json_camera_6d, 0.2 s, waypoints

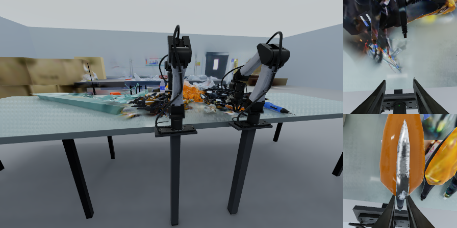R 470 -25 930, 1 95 31, 93 -12 34, 20. L 5 -87 891, -1 89 46, 100 -3 9, 52. Camera 316, 0 -95 -32
{"right": {"position": [0.470, -0.025, 0.930], "rotation": [-0.360, -0.285, 0.888, 0.933, -0.115, 0.341], "gripper": 0.020}, "left": {"position": [0.005, -0.087, 0.891], "rotation": [-0.092, -0.458, 0.884, 0.996, -0.030, 0.088], "gripper": 0.052}}

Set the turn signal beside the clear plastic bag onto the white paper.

{"right": {"position": [0.475, -0.010, 0.935], "rotation": [-0.366, -0.281, 0.887, 0.931, -0.116, 0.347], "gripper": 0.000}, "left": {"position": [0.005, -0.087, 0.891], "rotation": [-0.093, -0.459, 0.884, 0.996, -0.031, 0.089], "gripper": 0.052}}
